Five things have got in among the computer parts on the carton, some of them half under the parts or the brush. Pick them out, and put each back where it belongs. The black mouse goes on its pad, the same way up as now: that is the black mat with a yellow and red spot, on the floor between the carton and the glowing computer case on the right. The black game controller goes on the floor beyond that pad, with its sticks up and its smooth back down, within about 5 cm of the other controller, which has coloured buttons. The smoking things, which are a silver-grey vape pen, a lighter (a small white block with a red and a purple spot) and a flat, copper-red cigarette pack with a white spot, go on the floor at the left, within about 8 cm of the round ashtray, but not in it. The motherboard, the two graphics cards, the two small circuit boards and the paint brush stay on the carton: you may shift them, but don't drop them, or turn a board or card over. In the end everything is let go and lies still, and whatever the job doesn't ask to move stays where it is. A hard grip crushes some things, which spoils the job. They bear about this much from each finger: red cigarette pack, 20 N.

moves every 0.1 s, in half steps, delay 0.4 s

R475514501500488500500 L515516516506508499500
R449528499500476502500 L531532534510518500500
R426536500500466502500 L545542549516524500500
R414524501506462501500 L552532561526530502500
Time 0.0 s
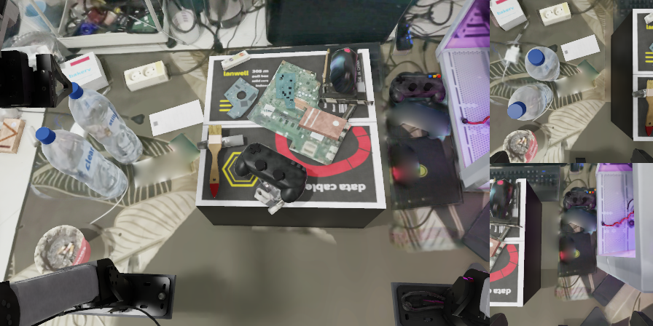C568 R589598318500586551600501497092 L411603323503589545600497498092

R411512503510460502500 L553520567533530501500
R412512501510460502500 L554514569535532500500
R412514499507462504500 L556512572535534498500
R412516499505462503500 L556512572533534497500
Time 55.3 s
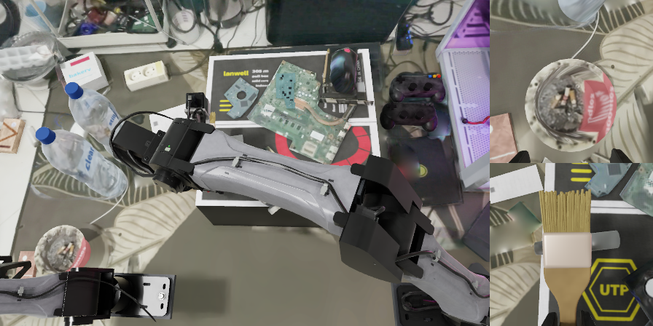C568 R466653315501587549600499500018 L355689269533580551594476477061

hold
R517490496502510498500 L524494513502506502500
R537478492503520495500 L547486529501512504500
R558470486506530491500 L563476541500518510500
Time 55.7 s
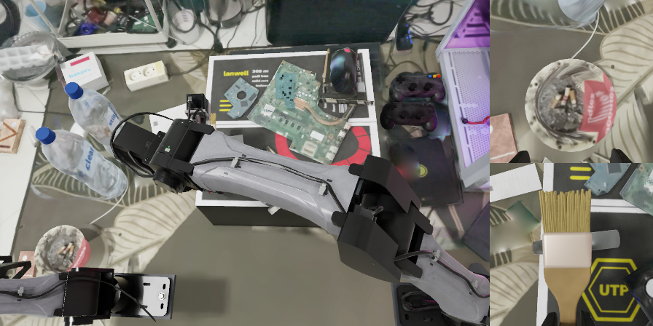C568 R467654315501587549600498500018 L355689269533580551594476477061

R578462482507536489500 L552470544500520516500
R587458478508538490500 L544470542502520521500
R593450476508538490500 L544476541502520519500
R593434476510536494500 L548476541500520518500
R591420477513534499500 L548474543500518516500
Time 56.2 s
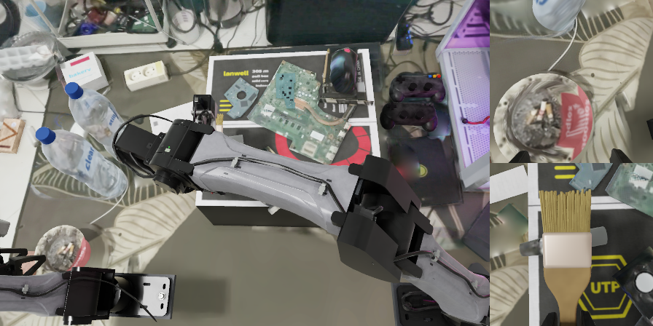C568 R470655315507587549600496492018 L365687274538579548592473471061

R593420478510532500500 L546472543500518516500
R597426480508532500500 L546472543500516516500
R596436484506530501500 L548472543501516515500
R598442485504528501500 L548470543501516513500
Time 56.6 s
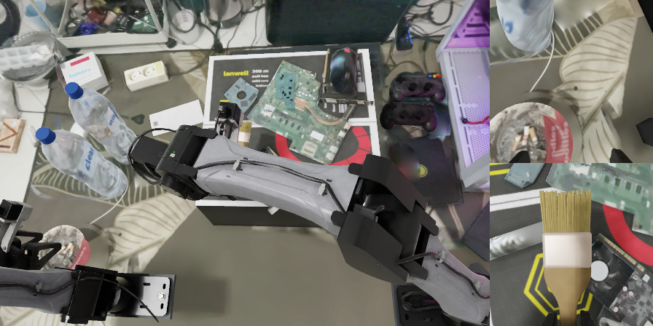C568 R482656312523585547596488475018 L376682280539581543589479459061

R601446490501526504500 L547468545501516513500
R601448490501524506500 L552466544502516511500
R597452489498520510500 L558466544500514508495
R587458488497518516500 L560464542501514506495
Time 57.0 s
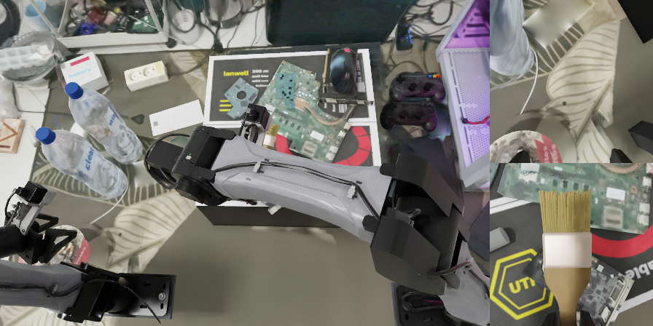C568 R493652308529584545592488463018 L387676287539584538583485447061

R574468492493514523500 L563464539497514503494
R563476493492510527500 L564464537498514502500
R554484498489502532500 L564464537495516503500
R547490500486496534500 L559462538497516505500
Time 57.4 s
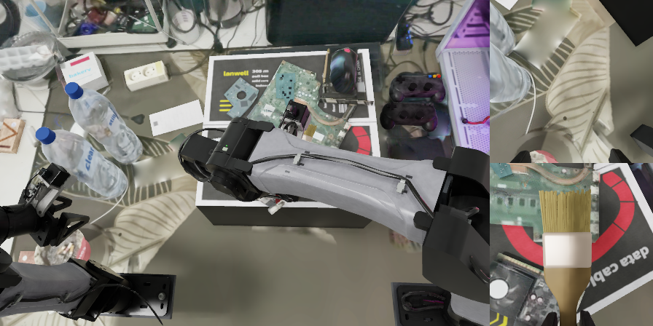C568 R509649307536584541587485454018 L396671294538586534576492435059

R537496508488490536500 L556460543498516508495
R530500515487486538500 L546454549500516510495
R523506528494486538500 L544454553501516513495
R520510541500486537500 L544454553501516513500
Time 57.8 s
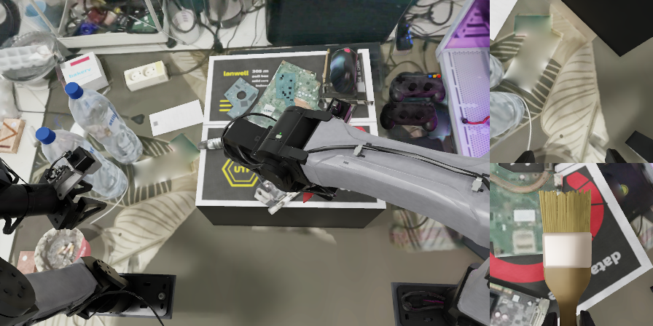C568 R522649306532588534585489448018 L409666300541587527566493425054

R513518550508492528500 L546456553501516515500
R509524553514498521500 L546456553501518515500
R496532546513500517500 L545460555501518515500
R490540537511502515500 L547468556501518515500
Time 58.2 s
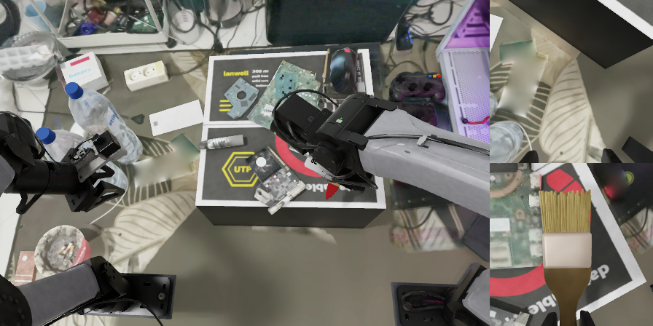C568 R531653308521594527586496449018 L421660306544588520553493416048

R489544524506502511500 L549472556501520515500
R489548514504500509500 L553472559501520515500
R498546500497500503500 L554474561503522513500
R509546486492500500500 L556478562503522513500
